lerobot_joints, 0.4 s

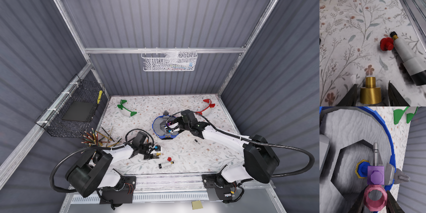R joints 35 89 54 -7 -9 -79, 335 -36 122, 51 56 -65, 67 22 71, 31. L joints -31 83 23 -1 45 52, 159 71 19, -7 -77 -63, -100 9 -1, 43. Camera -59 56 792, 64 -1 -77, -2 -100 -1
{"right_j1.pos": 34.7, "right_j2.pos": 89.1, "right_j3.pos": 53.7, "right_j4.pos": -6.9, "right_j5.pos": -9.1, "right_j6.pos": -78.6, "right_grip.pos": 34, "left_j1.pos": -31.5, "left_j2.pos": 83.4, "left_j3.pos": 22.8, "left_j4.pos": -0.6, "left_j5.pos": 44.9, "left_j6.pos": 52.1, "left_grip.pos": 48}

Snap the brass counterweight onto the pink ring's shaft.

{"right_j1.pos": 34.7, "right_j2.pos": 89.1, "right_j3.pos": 53.7, "right_j4.pos": -6.9, "right_j5.pos": -9.1, "right_j6.pos": -78.6, "right_grip.pos": 19, "left_j1.pos": -31.6, "left_j2.pos": 84.0, "left_j3.pos": 22.9, "left_j4.pos": 0.0, "left_j5.pos": 43.3, "left_j6.pos": 51.3, "left_grip.pos": 48}
